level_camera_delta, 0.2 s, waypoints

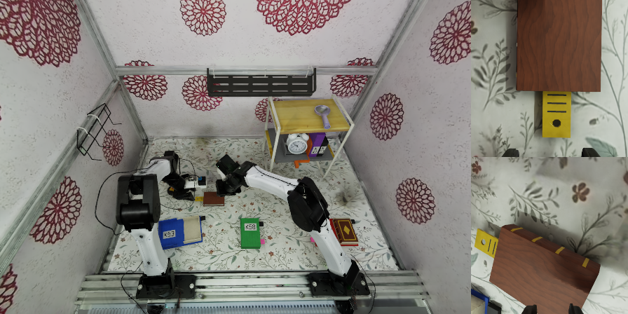R -64 821 472, -43 89 12, 87 38 32, 26. L -195 832 474, 42 91 2, 2 1 -100, 42. Camera 880, 0 77 64, 100 0 0

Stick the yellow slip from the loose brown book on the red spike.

R500500500500500500499 L500500497498500500501
